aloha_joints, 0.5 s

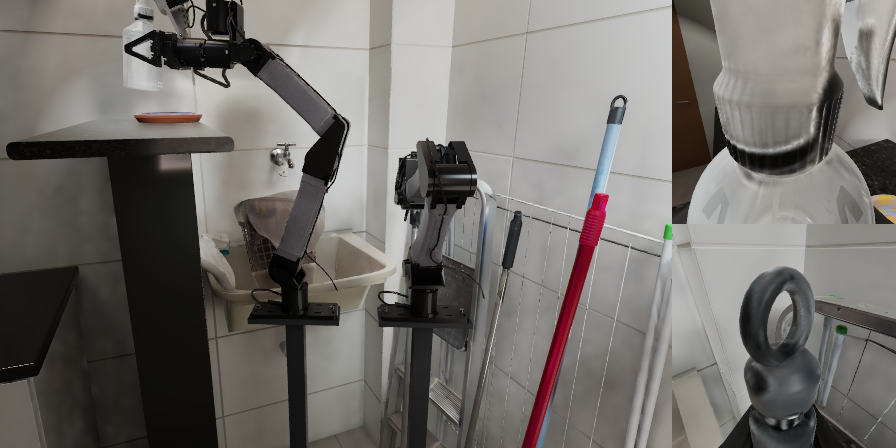R joints 5 57 25 27 21 2, 352 -172 229, 96 -27 -11, -27 -96 0, 31. L joints 83 69 113 -40 -7 -2, 15 462 585, -1 100 5, 100 1 2, 76. Camera -948 10 476, 96 4 -26, 5 -100 0
[1.457, 1.210, 1.971, -0.700, -0.120, -0.029, 0.83, 0.095, 0.996, 0.439, 0.463, 0.371, 0.032, 0.34]

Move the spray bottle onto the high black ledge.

[1.596, 1.219, 1.738, -0.603, 0.012, -0.008, 0.38, 0.095, 0.996, 0.439, 0.463, 0.371, 0.032, 0.00]
